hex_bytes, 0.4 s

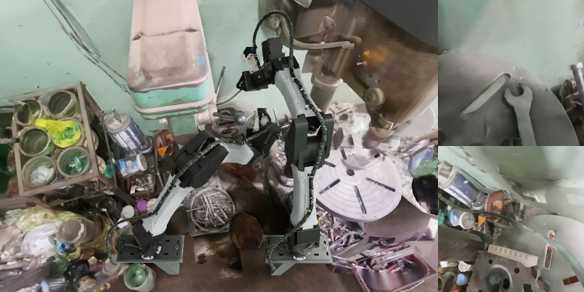R 63 643 708, -57 69 45, 80 37 47, 17. L 138 798 647, 6 35 94, 100 1 -7, 4. Camera 817, -2 83 56, 100 3 0

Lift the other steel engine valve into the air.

8088057EF800800800D0481E8007E77F17EF7E3FFF
